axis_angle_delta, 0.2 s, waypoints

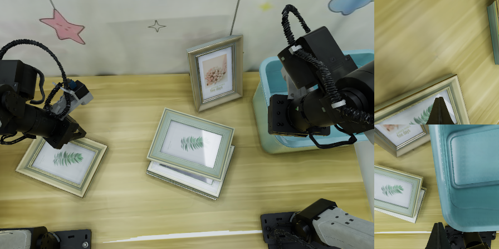R 210 -216 213, 18 5 -98, -12 -99 -7, 0. L 260 225 74, 3 -44 -90, -65 -70 31, 0. Camera 52 0 708, 32 -6 -95, -8 -100 4

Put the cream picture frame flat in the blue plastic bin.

right position: -0.1 0.3 0.5; rotation: 0.26 -0.07 0.96 1.1
left position: -0.1 -0.4 -0.2; rotation: -0.55 0.47 -0.69 1.2
